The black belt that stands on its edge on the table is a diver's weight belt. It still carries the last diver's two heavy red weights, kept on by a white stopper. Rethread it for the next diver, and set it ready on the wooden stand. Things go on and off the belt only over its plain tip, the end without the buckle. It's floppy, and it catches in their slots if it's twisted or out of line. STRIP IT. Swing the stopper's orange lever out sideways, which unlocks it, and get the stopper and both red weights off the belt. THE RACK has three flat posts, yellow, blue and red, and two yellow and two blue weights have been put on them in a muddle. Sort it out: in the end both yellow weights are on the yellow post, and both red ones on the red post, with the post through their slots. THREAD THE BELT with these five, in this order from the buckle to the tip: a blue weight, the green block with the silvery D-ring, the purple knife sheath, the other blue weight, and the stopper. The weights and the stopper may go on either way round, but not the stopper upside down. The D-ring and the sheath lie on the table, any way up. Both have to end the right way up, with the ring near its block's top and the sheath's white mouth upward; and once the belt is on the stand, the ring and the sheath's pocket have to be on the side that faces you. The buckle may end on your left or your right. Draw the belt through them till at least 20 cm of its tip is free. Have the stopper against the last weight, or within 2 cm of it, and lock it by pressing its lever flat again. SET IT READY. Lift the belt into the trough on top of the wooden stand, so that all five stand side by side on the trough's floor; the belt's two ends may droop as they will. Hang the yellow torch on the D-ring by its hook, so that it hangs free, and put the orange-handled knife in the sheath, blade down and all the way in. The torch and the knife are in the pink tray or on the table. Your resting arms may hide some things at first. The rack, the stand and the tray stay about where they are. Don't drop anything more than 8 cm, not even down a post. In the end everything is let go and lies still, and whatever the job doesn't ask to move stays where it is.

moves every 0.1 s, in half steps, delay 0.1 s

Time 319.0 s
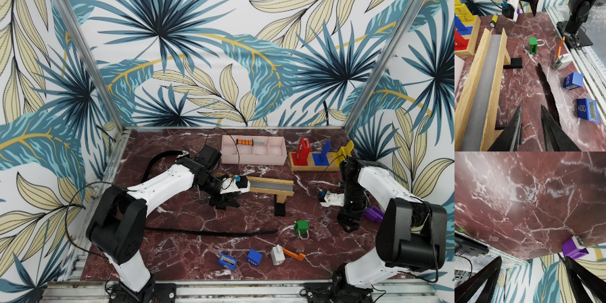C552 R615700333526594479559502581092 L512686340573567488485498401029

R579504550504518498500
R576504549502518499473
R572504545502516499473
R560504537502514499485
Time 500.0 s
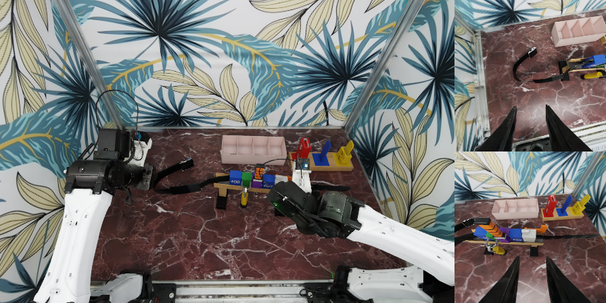C552 R553653339506560580600500493037 L444649344511583555598499482043

R541508508475474493500
R559504515473474494500
R562494512475472498500
R557488510474466501500
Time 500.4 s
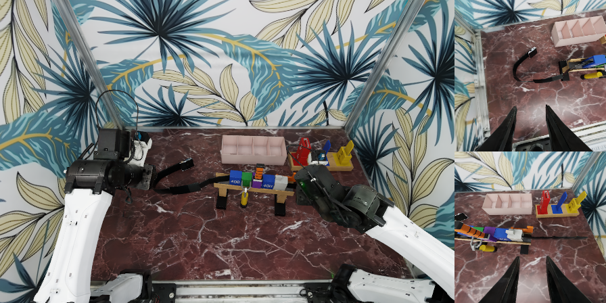C552 R563653342505568574600498496037 L444649344511583555598499482043

R538488507478466501500
R529490507479464503500
R522492506481464502500
R521492508484468503500
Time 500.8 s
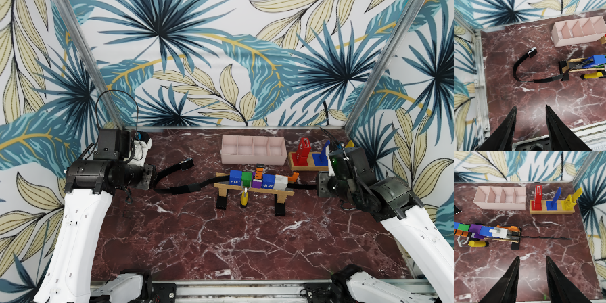C552 R575651344501575566600498501037 L444649344511583555598499482043

R514494507486470502500
R497498503491472504500
R495496504493476503500
R498494505495478504500
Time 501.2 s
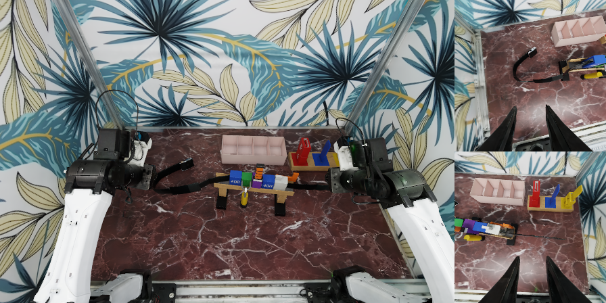C552 R581650344497580560600498507037 L444649344511583555598499482043

R504492509497482503500
R504492509497484503500
R500494509497484503500
R500492511499486503500
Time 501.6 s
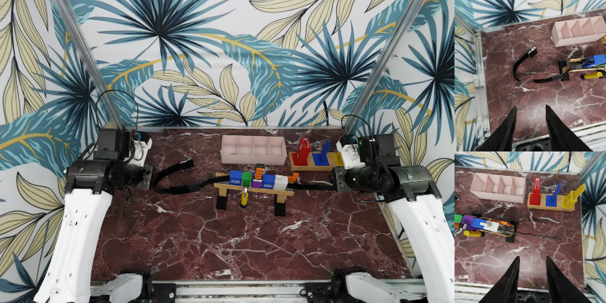C552 R583650345495583556599499511037 L444649344511583555598499482043

R502492510500486504500
R500494509500488504500
R495494509502488504500
R488494507502488504500
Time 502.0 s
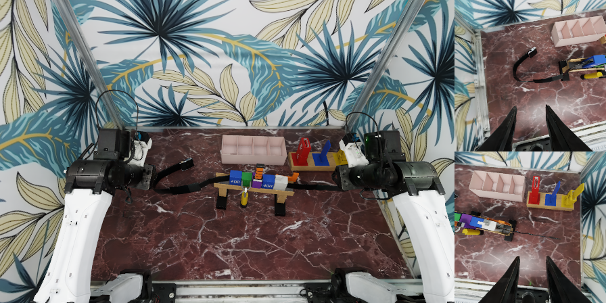C552 R585649345494584554599499513037 L444649344511583555598499482043

R488494507503490503500
R489494509504492505500
R491494508504492505500
R491494510503492503500
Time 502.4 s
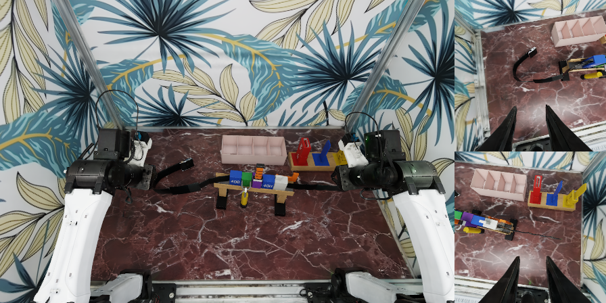C552 R585649345492584554599500515037 L444649344511583555598499482043

R495496509503494503500
R497496508
R499496507
R500496504
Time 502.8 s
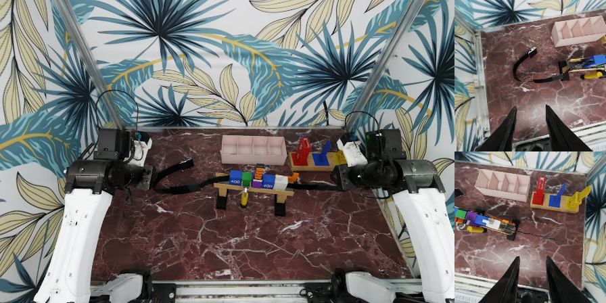C552 R584649346489583554598501518037 L444649344511583555598499482043

hold
hold
hold
hold
